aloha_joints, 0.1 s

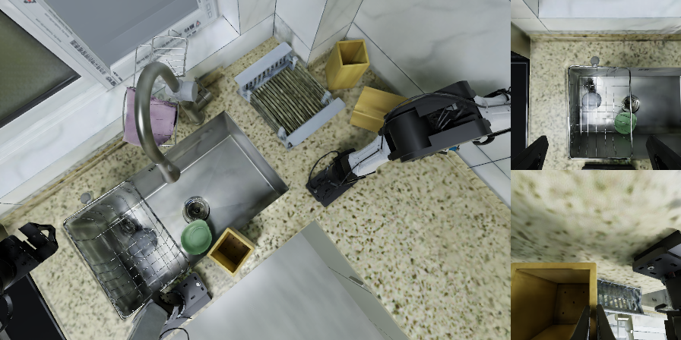R joints -112 89 62 -84 -22 37, -8 -503 124, 48 16 -86, -43 90 -8, 7. L joints 13 76 97 -85 6 12, 270 357 317, 45 1 -89, 0 -100 -1, 95. Camera 39 -16 822, 16 -12 -98, -61 -79 0
[0.233, 1.335, 1.701, -1.476, 0.098, 0.205, 1.00, -1.953, 1.559, 1.087, -1.457, -0.391, 0.640, 0.08]

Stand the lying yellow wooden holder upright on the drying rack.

[0.233, 1.335, 1.701, -1.476, 0.098, 0.205, 1.00, -1.852, 1.495, 1.193, -1.533, -0.309, 0.616, 0.00]
